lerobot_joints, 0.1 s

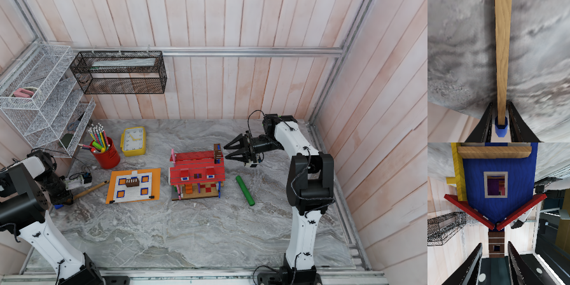R joints 4 119 100 -77 -74 85, 376 -122 218, -8 96 -26, -100 -7 2, 39. L joints 34 116 77 -51 -1 89, 303 505 14, -1 2 -100, -83 -55 0, 26. Camera -124 -62 877, 64 -1 -77, -1 -100 0
{"right_j1.pos": 4.3, "right_j2.pos": 118.9, "right_j3.pos": 100.1, "right_j4.pos": -77.4, "right_j5.pos": -74.4, "right_j6.pos": 84.7, "right_grip.pos": 41, "left_j1.pos": 33.8, "left_j2.pos": 116.2, "left_j3.pos": 76.9, "left_j4.pos": -51.5, "left_j5.pos": -1.4, "left_j6.pos": 89.4, "left_grip.pos": 28}

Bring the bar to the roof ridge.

{"right_j1.pos": 4.3, "right_j2.pos": 118.9, "right_j3.pos": 100.1, "right_j4.pos": -77.4, "right_j5.pos": -74.4, "right_j6.pos": 84.7, "right_grip.pos": 40, "left_j1.pos": 33.8, "left_j2.pos": 116.2, "left_j3.pos": 76.9, "left_j4.pos": -51.4, "left_j5.pos": -1.4, "left_j6.pos": 89.4, "left_grip.pos": 24}
